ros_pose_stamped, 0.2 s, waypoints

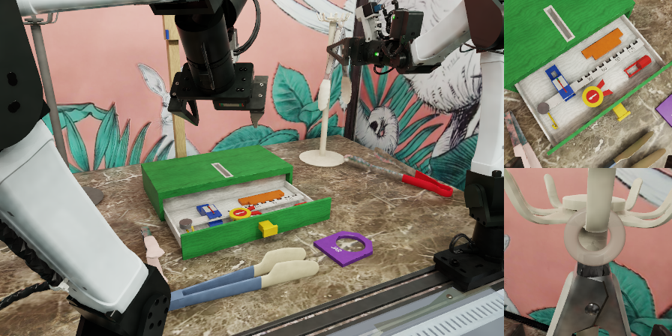R 532 -346 328, 95 32 4, 32 -95 1, 79. L 219 99 258, 51 -33 -79, -53 -85 2, 93. Camera -320 291 410, 84 -37 -38, -40 -91 0
right_pose: {position: {x: 0.5322, y: -0.3457, z: 0.3284}, orientation: {x: -0.684, y: -0.113, z: -0.712, w: 0.114}}
right_gripper: {position: 0.0791}
left_pose: {position: {x: 0.2191, y: 0.0987, z: 0.2581}, orientation: {x: 0.911, y: -0.259, z: 0.306, w: 0.095}}
left_gripper: {position: 0.0928}

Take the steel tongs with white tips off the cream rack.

right_pose: {position: {x: 0.5342, y: -0.3465, z: 0.3227}, orientation: {x: -0.692, y: -0.113, z: -0.704, w: 0.112}}
right_gripper: {position: 0.0785}
left_pose: {position: {x: 0.2187, y: 0.0988, z: 0.2578}, orientation: {x: 0.911, y: -0.259, z: 0.306, w: 0.096}}
left_gripper: {position: 0.0931}
